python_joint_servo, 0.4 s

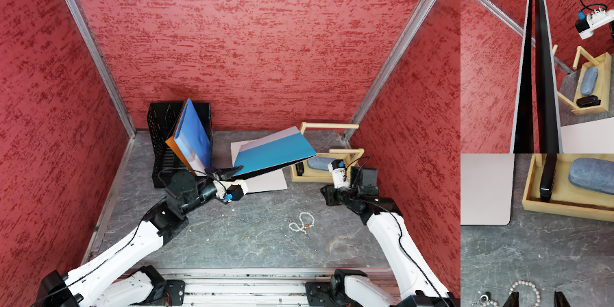R joints -3 61 50 -39 -10 -8, 302 -295 183, 64 13 -76, 16 -99 -4, 27. L joints -39 60 46 13 15 49, 260 29 352, 57 -82 -1, -54 -36 -76, 21. Camera -110 66 895, 63 -1 -78, 0 -100 2
right.servo_j([-0.057, 1.067, 0.870, -0.676, -0.180, -0.146])
right.gripper.move(0.027)
left.servo_j([-0.681, 1.039, 0.801, 0.233, 0.269, 0.855])
left.gripper.move(0.021)

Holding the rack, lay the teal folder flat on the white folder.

right.servo_j([-0.064, 1.059, 0.887, -0.657, -0.175, -0.164])
right.gripper.move(0.026)
left.servo_j([-0.603, 1.208, 0.760, 0.452, 0.357, 1.170])
left.gripper.move(0.000)
